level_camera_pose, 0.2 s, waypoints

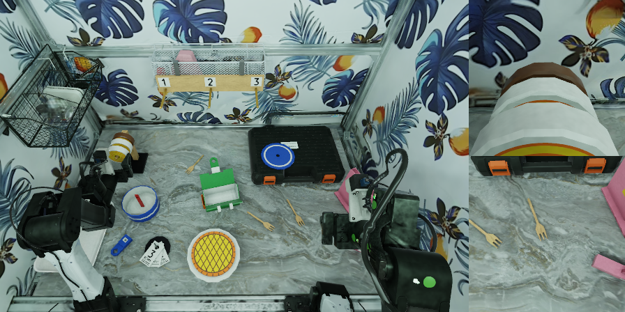R 252 569 264, -1 76 65, 100 0 0, 94. L -420 739 589, 1 -1 100, 100 0 -1, 77. Camera 898, 0 78 63, 100 0 0
R563642316499576565600500500094 L395685397501499600600500499077

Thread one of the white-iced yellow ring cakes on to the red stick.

R563642316499576565600501500094 L395684395502498600600501498075
